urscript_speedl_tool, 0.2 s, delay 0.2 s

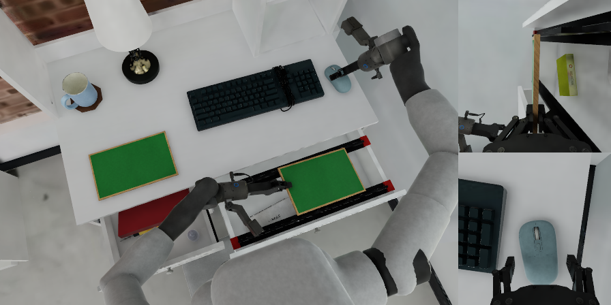R 376 977 603, -15 94 30, 89 0 46, 72. L 184 1016 228, 97 20 14, -19 98 -7, 6. Camera 1028, 0 95 31, 100 0 0

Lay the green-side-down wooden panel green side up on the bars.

speedl(in_tool([0.000, 0.000, 0.000, 0.00, 0.00, 0.00]), a=5) # right
rq_move(0) # right
speedl(in_tool([-0.001, 0.043, 0.006, -0.02, 0.01, 0.00]), a=5) # left
rq_move(255) # left
